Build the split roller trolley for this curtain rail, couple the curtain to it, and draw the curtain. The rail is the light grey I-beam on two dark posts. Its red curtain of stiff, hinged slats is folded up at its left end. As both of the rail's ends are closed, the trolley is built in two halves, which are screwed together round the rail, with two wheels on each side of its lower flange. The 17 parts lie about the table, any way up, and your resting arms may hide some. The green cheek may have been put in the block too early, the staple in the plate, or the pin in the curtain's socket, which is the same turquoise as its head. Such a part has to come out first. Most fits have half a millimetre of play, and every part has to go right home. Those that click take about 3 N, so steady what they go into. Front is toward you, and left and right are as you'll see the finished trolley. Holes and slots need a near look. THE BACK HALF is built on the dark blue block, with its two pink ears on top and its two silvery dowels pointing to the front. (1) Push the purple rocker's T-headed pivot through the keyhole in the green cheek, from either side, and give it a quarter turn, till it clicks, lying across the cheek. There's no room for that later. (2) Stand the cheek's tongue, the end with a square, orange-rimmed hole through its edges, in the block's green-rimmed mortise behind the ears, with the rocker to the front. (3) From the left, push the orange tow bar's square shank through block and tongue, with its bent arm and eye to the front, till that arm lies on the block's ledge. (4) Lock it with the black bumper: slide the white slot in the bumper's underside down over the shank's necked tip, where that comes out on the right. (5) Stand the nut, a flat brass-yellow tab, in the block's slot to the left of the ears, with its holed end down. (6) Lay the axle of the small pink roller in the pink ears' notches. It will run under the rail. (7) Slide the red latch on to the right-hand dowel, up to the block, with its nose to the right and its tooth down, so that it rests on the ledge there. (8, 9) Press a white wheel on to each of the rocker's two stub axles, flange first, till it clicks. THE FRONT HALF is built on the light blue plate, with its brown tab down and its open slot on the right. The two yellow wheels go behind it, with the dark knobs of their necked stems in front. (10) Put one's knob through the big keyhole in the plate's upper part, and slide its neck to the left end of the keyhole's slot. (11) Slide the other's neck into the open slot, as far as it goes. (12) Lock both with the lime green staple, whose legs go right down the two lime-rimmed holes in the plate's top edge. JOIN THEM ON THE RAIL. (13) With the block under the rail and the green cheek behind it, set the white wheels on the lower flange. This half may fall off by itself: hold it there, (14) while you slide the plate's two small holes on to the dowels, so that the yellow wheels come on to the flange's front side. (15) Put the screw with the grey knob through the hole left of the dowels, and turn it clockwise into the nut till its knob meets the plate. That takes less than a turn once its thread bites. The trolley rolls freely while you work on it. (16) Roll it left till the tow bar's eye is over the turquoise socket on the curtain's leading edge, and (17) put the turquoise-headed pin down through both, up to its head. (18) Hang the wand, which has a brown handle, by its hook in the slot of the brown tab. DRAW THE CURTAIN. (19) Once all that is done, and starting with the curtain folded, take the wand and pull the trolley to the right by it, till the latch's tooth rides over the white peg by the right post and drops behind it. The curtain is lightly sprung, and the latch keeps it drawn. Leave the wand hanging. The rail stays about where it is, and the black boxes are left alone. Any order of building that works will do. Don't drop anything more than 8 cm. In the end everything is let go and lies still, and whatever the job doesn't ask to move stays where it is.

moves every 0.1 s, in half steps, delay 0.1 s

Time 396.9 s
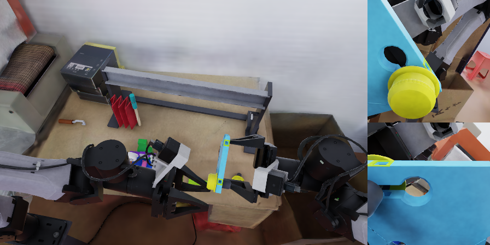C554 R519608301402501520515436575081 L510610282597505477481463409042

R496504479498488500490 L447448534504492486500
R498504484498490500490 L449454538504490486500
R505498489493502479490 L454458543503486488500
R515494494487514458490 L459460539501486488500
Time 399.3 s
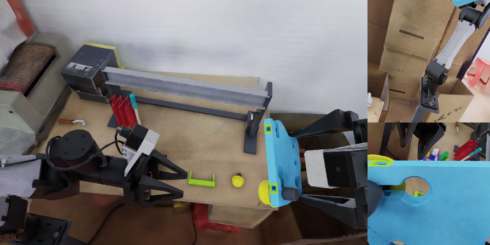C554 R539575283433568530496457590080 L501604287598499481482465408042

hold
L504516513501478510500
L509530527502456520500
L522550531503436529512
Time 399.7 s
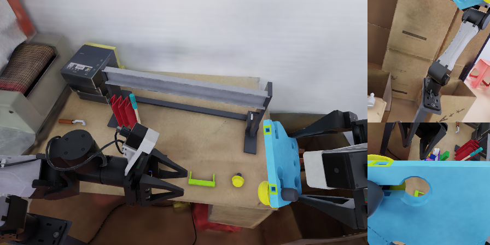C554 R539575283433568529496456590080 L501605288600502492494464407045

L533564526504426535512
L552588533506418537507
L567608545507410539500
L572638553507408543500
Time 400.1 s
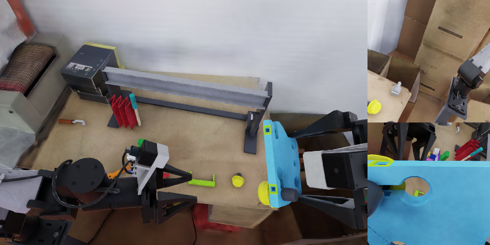C554 R539575283433568529496456590080 L509614288597515521525467409054

L566650554507408543500
L560642554507410539500
L556636549510412535500
L553628547512414536500
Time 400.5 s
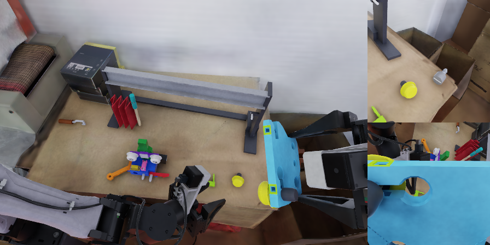C554 R539575283433568529496456590080 L525638295572532561569478431054

L547626542513416538500
L530612536513430542500
L508602529512442548500
L493582527511462542500
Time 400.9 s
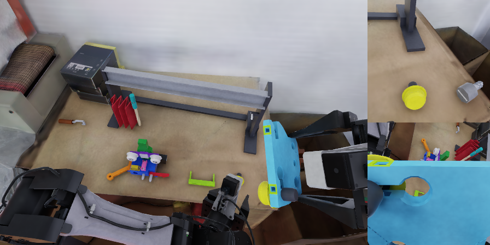C554 R539575283433568529496456590080 L537650299548537579588484454054

L495566528510476533500
L479554524510486530500
L480540518509492525500
L476534513509494521500
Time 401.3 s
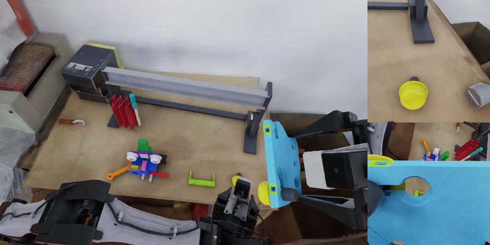C554 R539575283433568529496456590080 L539655301539540583592490461054

L479528509510494519500
L481528508510496519500
L481528508510496519500
L483526506508496517500
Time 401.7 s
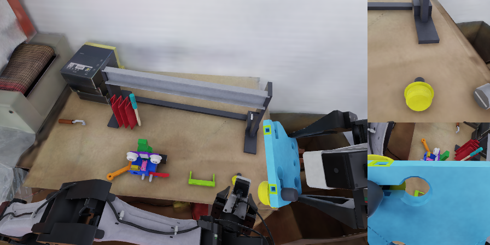C554 R539575283433568529496456590080 L538656302537539584592494462054

L487520504506498515500
L492510501503498508500
L496502500
hold
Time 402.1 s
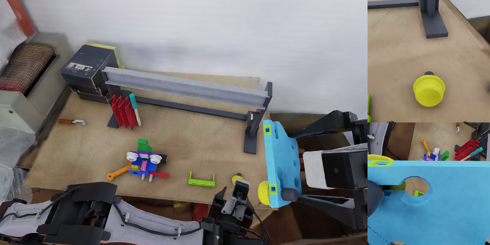C554 R539575283433568529496456590080 L537658302534539585593500463054

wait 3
L514508518500502498500
L526516537502502498500
L526522548
L526524552504500499500
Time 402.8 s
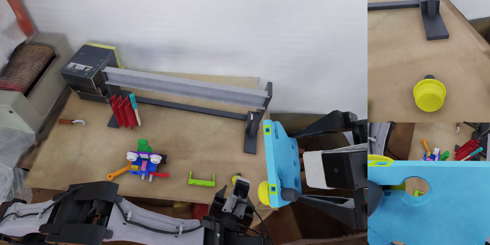C554 R539575283433568529496456590080 L538661306533539586593501464054

L522518537
L521510523
L519502510
L516498504
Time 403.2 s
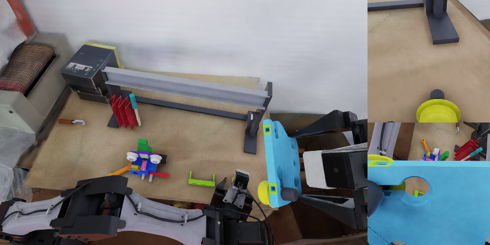C554 R539575283433568530496456590080 L539663311532537587594501465054

L512500501
L510502501
L508502501
L508502501
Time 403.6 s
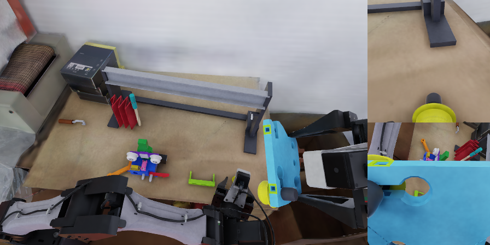C554 R539575283433568530496456590080 L539663311532537587594501465054

L506504503
L504506500
L502508500
L498510498
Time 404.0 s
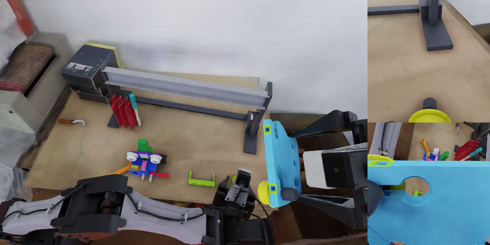C554 R539575283433568530496456590080 L541662312534536587593499464054

L498508498
L496506498
hold
hold
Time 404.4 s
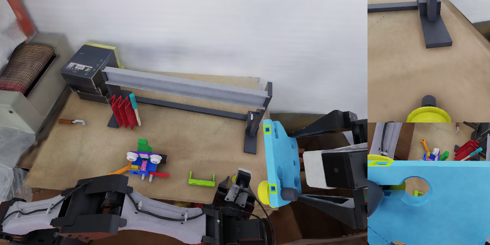C554 R539575283433568530496456590080 L540663312534537586593500463054

L500498500500498502463
L500498500500498502463
L500498500500498502480
L500498500500500500488
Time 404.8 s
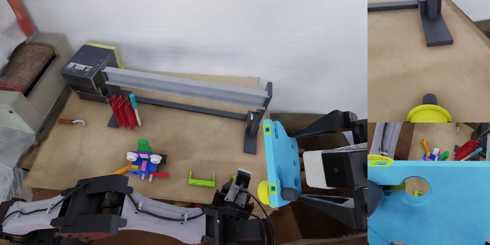C554 R539575283433568530496456590080 L540664312534538586593501463029

L502498500500500500488
L502498500500500500488
hold
hold
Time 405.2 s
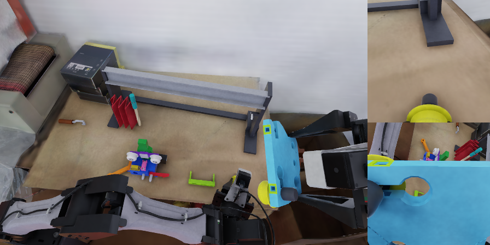C554 R539575283433568530496456590080 L540664312533538586593501463029

hold
hold
L500492500500500502490
L498484500500500504490
L509466495498504500490
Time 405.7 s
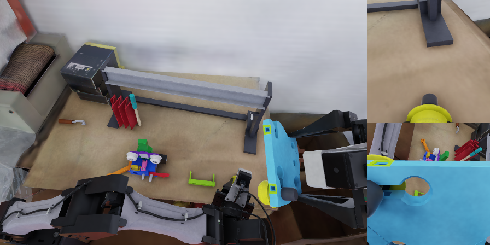C554 R539575283433568530496456590080 L540663312533538586593502463029

L521448493497508494490
L524410487494530485490
L522372483491552477490
L502316484486566464490
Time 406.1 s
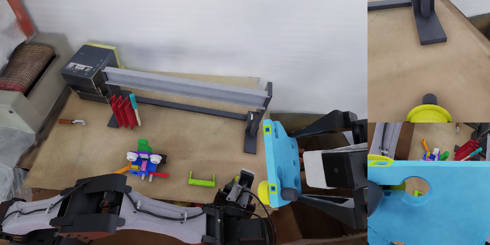C554 R539575283433568530496456590080 L538661310542544579587503451029

L502262484482572447490
L494242481481572441490
L483252474483572445490
L470276464484572452490
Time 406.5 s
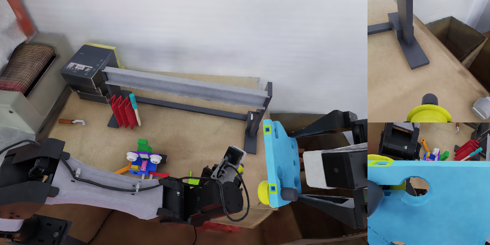C554 R539575283433568530496456590080 L534634311568542561571483432029

L459296459483572458490
R481506510510490515490 L451298456483576456490
R462510517518480532490 L441292452484578454490
R461530525534470551490 L430294445484584450490
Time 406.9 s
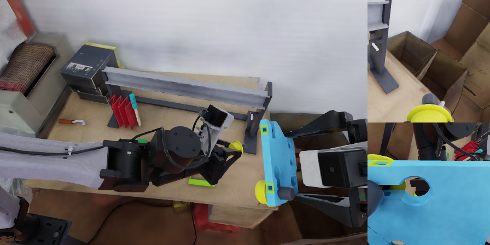C554 R536581285428564527495456590080 L526602311591529530540461417029

R463526526552464567490 L422298434485590446490
R460526527567460575490 L428340429488586450490
R450516526579454578490 L436376428492582453490
R443508535590454572490 L454426434494560463490
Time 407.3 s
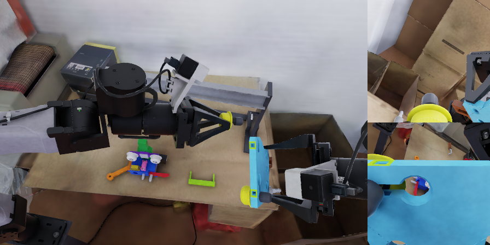C554 R533600291410536526500441581080 L518584310599513498505448415029

R444504542597458566490 L460456447499540472490
R444492543594468556490 L467456454503526476490
R444492545587478547490 L470442464507518477490
R443504535561486532490 L473432473509512475490
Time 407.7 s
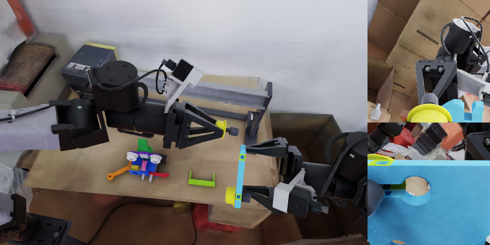C554 R526606297403511521504422562080 L517587306599512488496444417029

R445504523538492519490 L473432476509510475490
R461476505527496513490 L472432478509508475490
R481460506523502513490 L472434478509508477490
R495466509515506508490 L476440481509506479490
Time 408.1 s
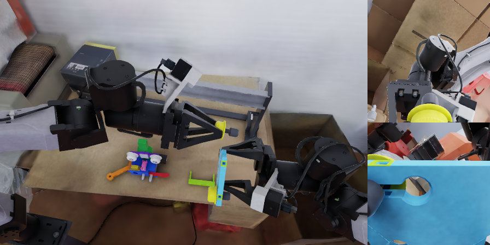C554 R519610299401503515505415553080 L516584305599508486492445417029

R497480510507506505490 L485456488506504483490
R497488510504506502490 L495480495503502490490
R497490510502506502490
R497492510500506500490 L504508502
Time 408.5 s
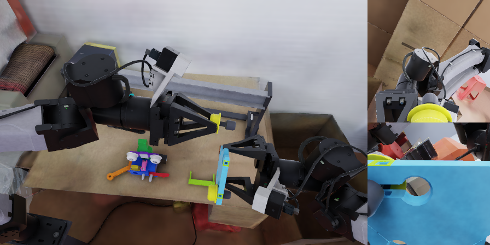C554 R519608299401500515507414550080 L514577303599500483486449415029

R497494510500506500490 L504510502
R499496510 L504510502
R499496508 L504510502
R499496506 L504508502
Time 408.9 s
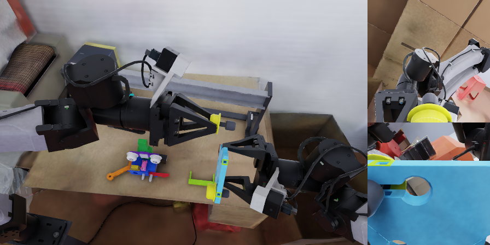C554 R519608300401500517508413549080 L514577303599500483486449415029

R500496504 L504508502
L504506502
L504506502
R500506498 L504506502
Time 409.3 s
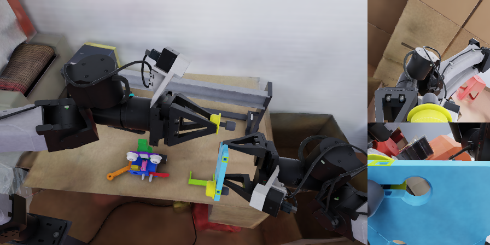C554 R519607300402500518509413549080 L514577303599500483486449415029

R500506498 L504506502
R500504498 L504506502
L502506502
L502506502
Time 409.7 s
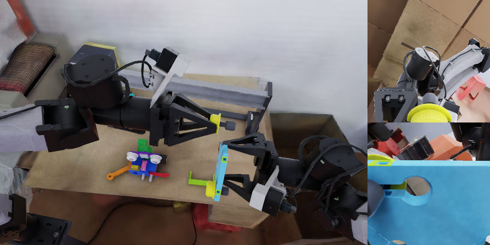C554 R519607300402500518509414550080 L514577303599500483486449415029

L502506502
L502506500
L502506502
L502504500
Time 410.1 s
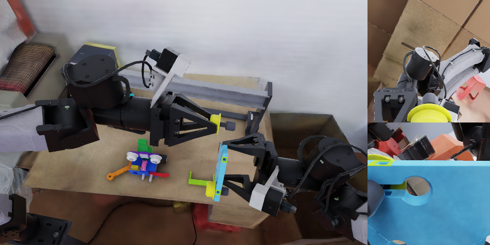C554 R519607300402501518508414550080 L514578303599500483486449415029

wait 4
L502508496500498498490
L505516491502496496490
L508530485502494496490
L511532479503494494490
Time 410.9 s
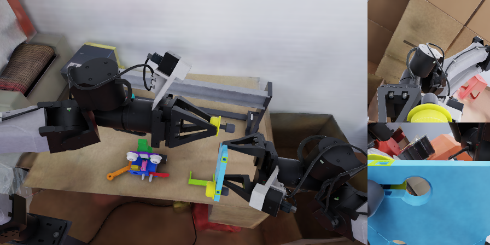C554 R519607300402501518508414550080 L514582303599503485489448416029

L509524475503496492490
L508516481503496492490
L506506485503498492490
L504504484503500492490
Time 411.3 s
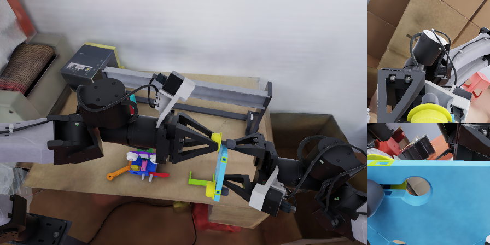C554 R519608300402501517508414550080 L515587300599503486490448415029

L504504486503502494490
L503504488
L503504488
L501502488
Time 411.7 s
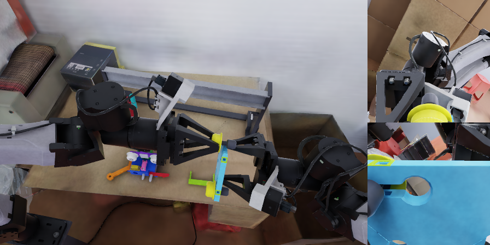C554 R519608300402501517508414550080 L515587300599502487490448415029

L501504488
L501504490
L501504494
hold
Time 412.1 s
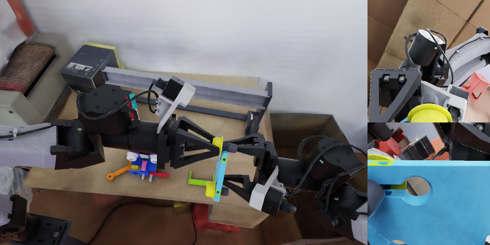C554 R519608300402501517508414550080 L516588298599502485488448415029

L500496504
L500496504
L500496504
L500496504
L500496502
hold
L500496502
L500496502
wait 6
L500496500500498498490
L500496498
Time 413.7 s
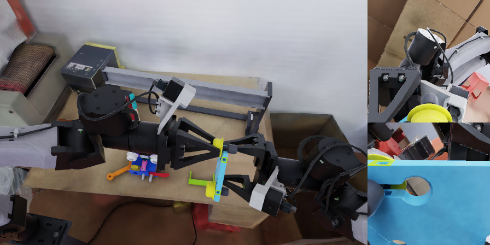C554 R519608300402501517508414550080 L516588298599501485488448415029

L498496500
hold
L499498496
L499498496
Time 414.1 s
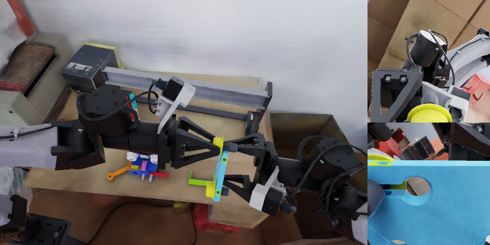C554 R519607300402501517508414550080 L516588298599501487489449415029

L499498496
L499500496
L499500496
L499500496
hold
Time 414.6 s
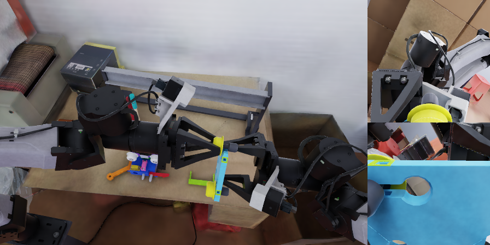C554 R519607300402500517508414549080 L516588298599501487489449415029

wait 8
L499498496
L499496494
L499496496
L498494498
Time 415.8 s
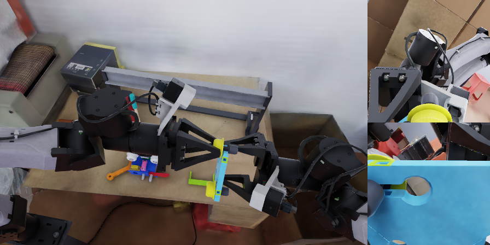C554 R519607300402500517508414549080 L516588297599501486488449415029

L498492500
L498492500
L498492500
L498492500
L498494502
L498496502
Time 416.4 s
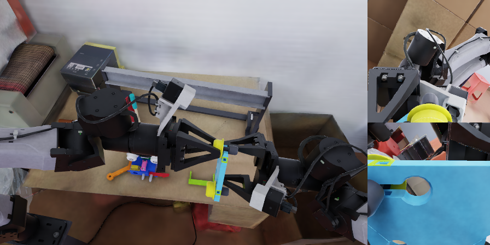C554 R519607300402500517508414549080 L516588297599501486488449415029

hold
hold
hold
hold
